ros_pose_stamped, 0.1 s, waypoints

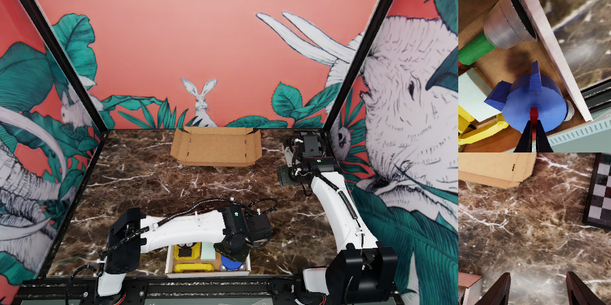R 329 -270 193, 49 8 -87, 18 -98 1, 56. L 99 -75 84, 1 0 -100, -48 -88 0, 7. Camera -126 -58 870, 64 -1 -77, -1 -100 0
right_pose: {position: {x: 0.3289, y: -0.2697, z: 0.1926}, orientation: {x: -0.962, y: -0.090, z: -0.258, w: 0.019}}
right_gripper: {position: 0.0558}
left_pose: {position: {x: 0.0988, y: -0.0748, z: 0.0840}, orientation: {x: -0.969, y: 0.249, z: -0.003, w: 0.000}}
left_gripper: {position: 0.0068}

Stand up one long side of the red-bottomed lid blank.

right_pose: {position: {x: 0.3291, y: -0.2699, z: 0.1934}, orientation: {x: -0.962, y: -0.088, z: -0.257, w: 0.020}}
right_gripper: {position: 0.0555}
left_pose: {position: {x: 0.0982, y: -0.0765, z: 0.0593}, orientation: {x: -0.969, y: 0.247, z: -0.004, w: -0.005}}
left_gripper: {position: 0.0000}
